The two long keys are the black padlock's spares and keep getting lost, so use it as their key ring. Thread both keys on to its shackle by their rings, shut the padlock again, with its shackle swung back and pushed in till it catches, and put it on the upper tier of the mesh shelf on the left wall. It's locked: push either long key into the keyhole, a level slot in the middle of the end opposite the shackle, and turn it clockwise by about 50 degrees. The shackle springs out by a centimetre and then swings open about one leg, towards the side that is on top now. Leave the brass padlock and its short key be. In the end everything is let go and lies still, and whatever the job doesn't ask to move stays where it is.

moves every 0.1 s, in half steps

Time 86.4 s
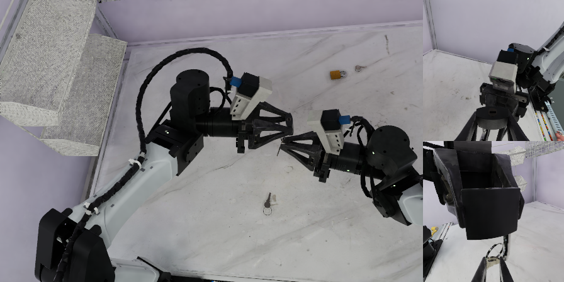C562 R500660319406501533533521592014 L507644322599515493497477403032

R506496503 L499490472495518494490
R511496505500502500490 L497490476495516494490
R515496510500504500490 L498492482496512496490
R517496512500506500490 L499494488498508498490
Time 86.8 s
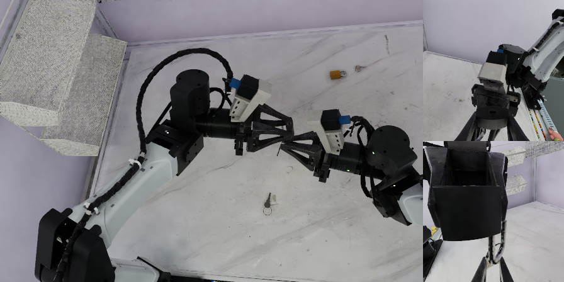C562 R500660319406501533533521592014 L507643320598513488491476403032

R515496510 L499496492498506498490
R517496512 L499496494
R520496514500506500490 L500498496
R522496518500508500490
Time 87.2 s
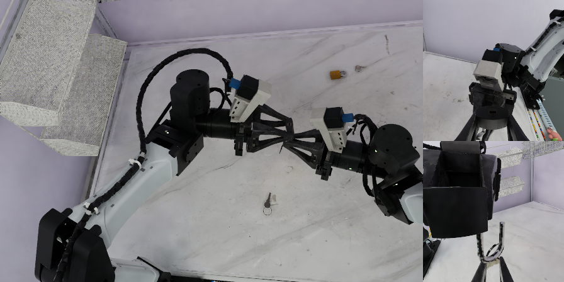C562 R502660321406501535535521592014 L507643319598512486490475404032

R520496514 L500498498498502500490
R513496509
R511496507
R509496505
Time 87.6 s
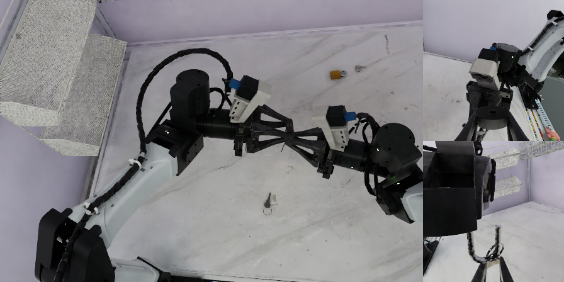C562 R503660321407501536536521591014 L507643319598512486489475404032

R509496505
R509496505
R509496505
R508496503
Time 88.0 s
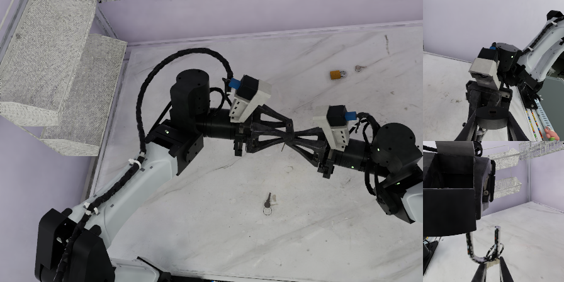C562 R503659321407501536536520591014 L507643319598512485489475404032

R506498503
R506500503 L500502504
R504502504 L498504504
R504502504 L498504504
R504502504 L498506504
R504502504 L498504504
R504502504 L498504504
R504502504 L498504504
R504502504 L498504504
R504502504 L498504504
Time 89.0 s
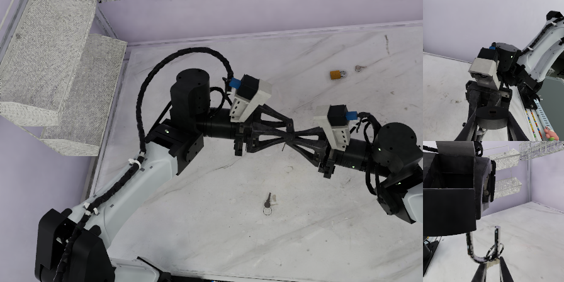C562 R503659321407501536535520591014 L507642319598512485488475404032

R504502504 L498504504
R504502504 L498504504
R503504508500500500490 L498504504
R501506510 L498504504
R500512520502498498490 L498508502
R500520532504496498490 L496514502500498504490
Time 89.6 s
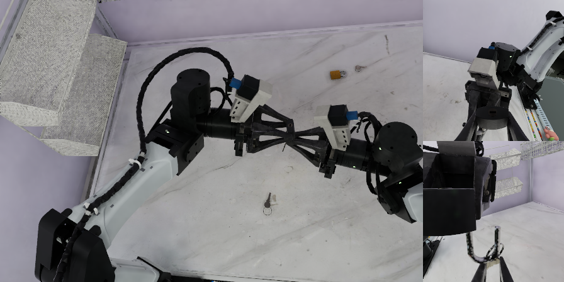C562 R503659321406501535535520592014 L507643318598512485488475404032

R499532542511490491490 L494524499501500510490
R497542549516484484490 L491534495502504516490
R488522538534470476490 L493532495508508521490
R470502518547452470490 L499530492517514524490
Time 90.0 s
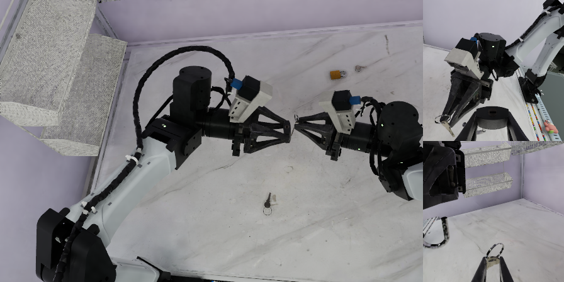C562 R508664333407506535536511593014 L505645319597520485490475404032

R470482505557446467490 L501530492519516528490
R478480501558446463490 L499534488520518530490
R489488493558452461490 L498538486520518532490
R492494485556454459490 L498540484518520532490
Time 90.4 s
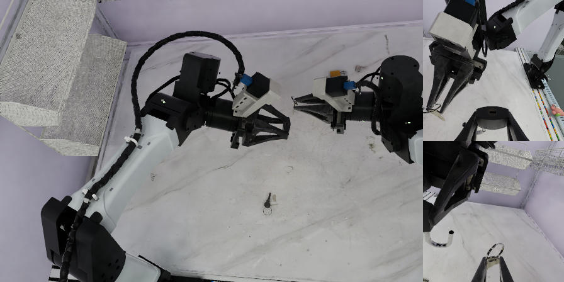C562 R510656339404515523519474595014 L505647322592535483488484402032

R495502474555456455490 L498540484518520532490
R497502472557458453490 L502538482518522530490
R501506470557462453490 L502538482518522530490
R501514474555468451490 L502534482518522530490
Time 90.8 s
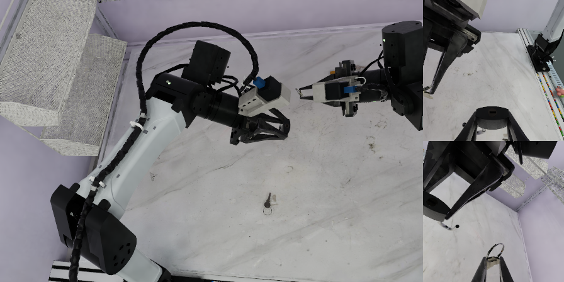C562 R513650341406530519498441581014 L504650323585550481483491402032

R498520478551476454490 L506530485515520528490
R494514485551480456490 L511526487515520526490
R479518476535484470490 L513520486510516517490
R468516467520486484490 L511516487505512509490
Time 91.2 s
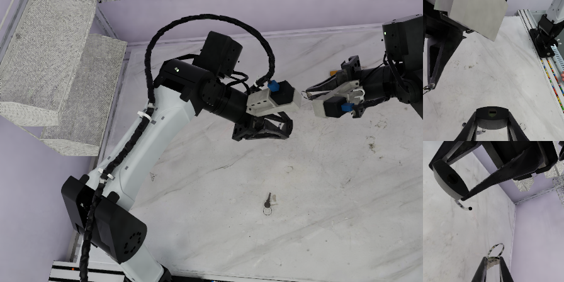C562 R517652342413544524482427566014 L505651323577560480478497403032

R459516458509484493490 L508514485500508504490
R454518451502482500490 L511510487498508502490
R457510463502484502490 L513508488498508500490
R463502472502486504490 L513508488498508500490
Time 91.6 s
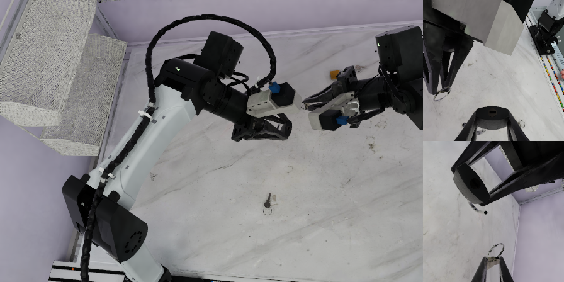C562 R516656338414546523478427565014 L505652323576561480477497403032

R465492478504486504490 L513508486498506498490
R465488478504486504490 L513506486498506498490
R465490476502486504490 L511506489
R465490476502486504490 L507506493
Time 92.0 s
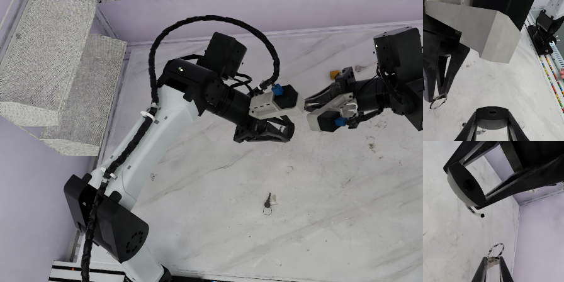C562 R514656338414546522477427564014 L506652322576562479475497403032

R471490479502488504490 L504506496
R485490488500492504490 L504504498
R493490493500496504490 L502502498
R495490494
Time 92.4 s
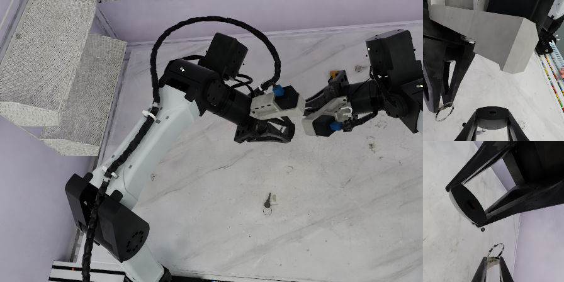C562 R512656336413546520475427563014 L506653322576562478475497403032

R496492496
R498492498
R498496498
hold
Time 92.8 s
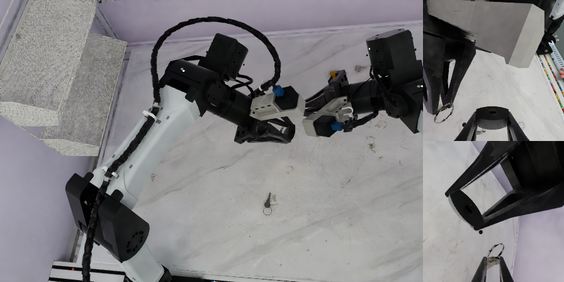C562 R511655336413545519476426563014 L506653322576561478475497403032

hold
hold
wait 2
R498498500
R496498496
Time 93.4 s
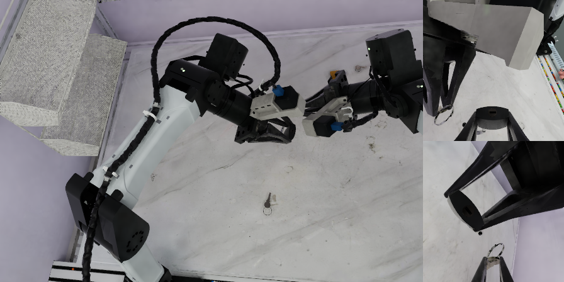C562 R511655335413545519476426563014 L506653322576561477474496403032

R491500491
R490502485
R492510485
R494522487
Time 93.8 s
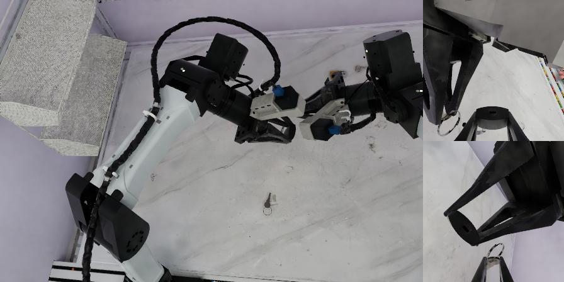C562 R509652333411543518476424561014 L506653322576561477474496403032

R497530492496504496490
R498534498496504496490
R500534500496504496490
R498534502498504496490
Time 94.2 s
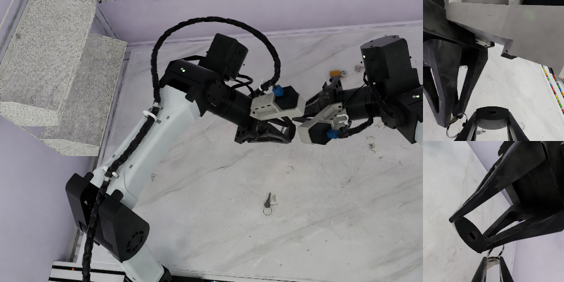C562 R508654332411542518476425561014 L506653321576561477474496403032

R498536502497504494490
R496538502497504494490
R496540502495504494490
R494544503495504494490
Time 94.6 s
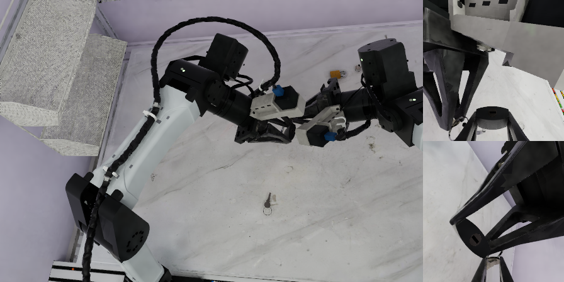C562 R507655332411542518477424560014 L506653321576561477474496403032

R496542502493504495490
R498546502493504493490
R498552500491504493490
R498550498491502493490
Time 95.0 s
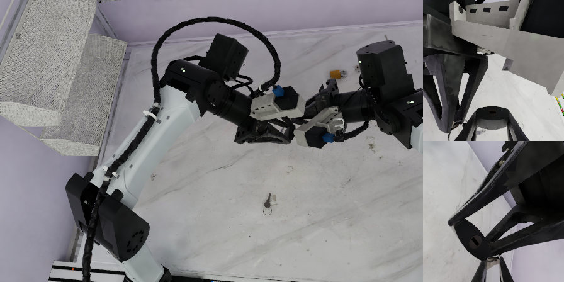C562 R506656332411541519477423559014 L506653321576561477474496403032

R500548498489502493490
R500546498489502493490
R500546498489502493490
R500546500489504491490
R500546500489504491490
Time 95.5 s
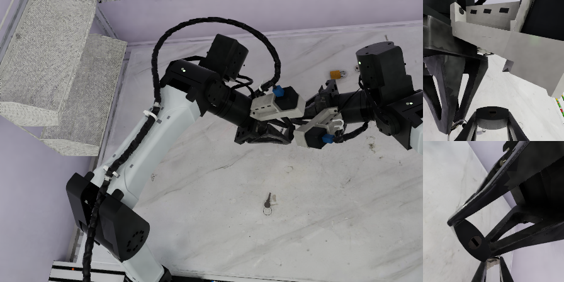C562 R506657332411541519477423559014 L506653321576561477474495403032

R502544498489502493490
R502538500489502493490
R504520502494502497490
R505502506
